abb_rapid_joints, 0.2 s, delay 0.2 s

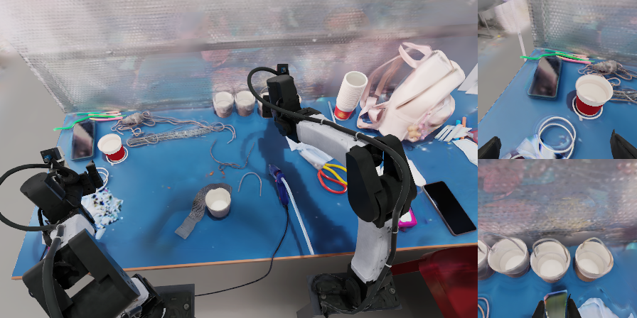R joints 21 112 82 -3 22 13, 541 -114 172, 87 -6 -50, -6 -100 0, 16. L joints 40 77 32 22 23 9, 339 461 155, 90 25 -36, 27 -96 0, 88. Camera -95 36 828, 54 -2 -84, -7 -100 -1
T_ROB_R: MoveAbsJ [21.5,111.9,82.3,-3.0,22.2,13.1], vmax, fine, tool0;
T_ROB_R: g_MoveTo 15.8;
T_ROB_L: MoveAbsJ [39.9,77.2,31.8,21.9,22.9,9.0], vmax, fine, tool0;
T_ROB_L: g_MoveTo 88.1;

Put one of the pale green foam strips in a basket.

T_ROB_R: MoveAbsJ [27.8,122.0,87.1,4.5,41.9,19.7], vmax, fine, tool0;
T_ROB_R: g_MoveTo 14.4;
T_ROB_L: MoveAbsJ [39.9,77.2,32.1,21.4,23.3,9.2], vmax, fine, tool0;
T_ROB_L: g_MoveTo 87.4;
